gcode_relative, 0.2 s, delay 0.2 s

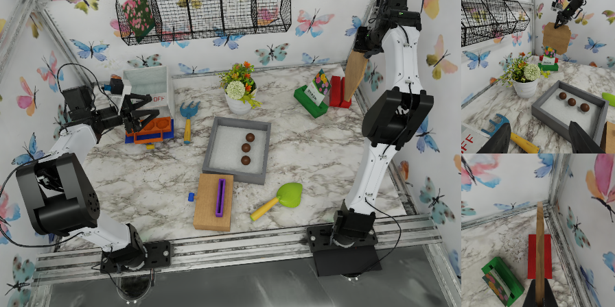R 534 -466 266, 62 -19 -76, -30 -95 -1, 6. L 370 221 255, 38 -91 -14, -92 -39 2, 60. Camera -170 22 860, 51 -3 -86, -9 -100 -3

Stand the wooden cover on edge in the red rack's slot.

T1 G91 G1 X4.7 Y-2.0 Z-8.4 A0.1 B0.7 C0.0 S0.0
T2 G91 G1 X0.0 Y0.0 Z0.0 A0.0 B0.0 C0.0 S60.4
